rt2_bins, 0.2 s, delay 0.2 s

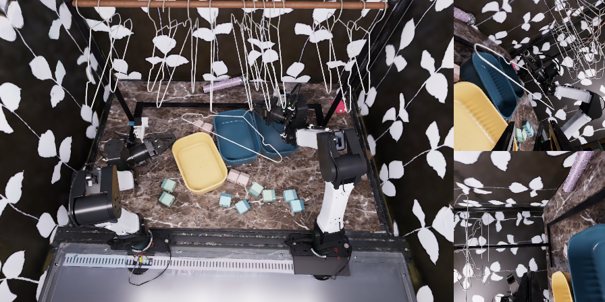R 480 -72 180, 53 84 -11, -7 -8 -99, 4. L 305 209 197, 52 -86 1, -40 -23 89, 36. Camera -170 9 961, 49 1 -87, 3 -100 0

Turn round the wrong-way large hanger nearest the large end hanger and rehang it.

0 118 112 128 126 126 79 255 128 117 132 168 78 139 157
